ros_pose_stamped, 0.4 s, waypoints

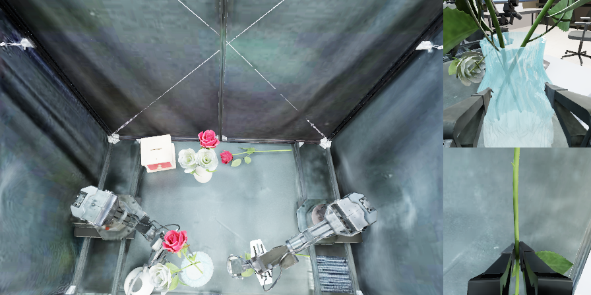R -170 -176 105, 3 -10 -99, -98 -20 -1, 2. L -183 124 145, -59 -81 -2, -81 59 -1, 61. Camera -175 4 1149, 44 -1 -90, 2 -100 2
right_pose: {position: {x: -0.1697, y: -0.1763, z: 0.1046}, orientation: {x: 0.775, y: -0.630, z: 0.043, w: 0.030}}
right_gripper: {position: 0.0021}
left_pose: {position: {x: -0.1833, y: 0.1236, z: 0.1451}, orientation: {x: 0.320, y: -0.637, z: 0.320, w: 0.624}}
left_gripper: {position: 0.0610}

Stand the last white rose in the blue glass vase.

right_pose: {position: {x: -0.1396, y: -0.0939, z: 0.2403}, orientation: {x: 0.739, y: -0.649, z: -0.113, w: -0.139}}
right_gripper: {position: 0.0000}
left_pose: {position: {x: -0.1833, y: 0.1236, z: 0.1452}, orientation: {x: 0.319, y: -0.637, z: 0.320, w: 0.625}}
